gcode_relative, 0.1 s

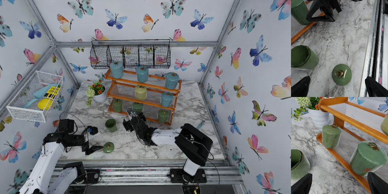R 316 28 130, 81 43 -39, 51 -86 10, 89. L 162 200 141, 27 -72 -64, -94 -32 -4, 88. Camera -122 -59 872, 63 -1 -78, -1 -100 0

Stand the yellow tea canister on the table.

T1 G91 G1 X4.0 Y-6.8 Z6.8 A0.5 B-1.0 C-4.5 S89.2
T2 G91 G1 X-0.3 Y-0.3 Z0.8 A-0.1 B0.0 C-0.2 S89.2
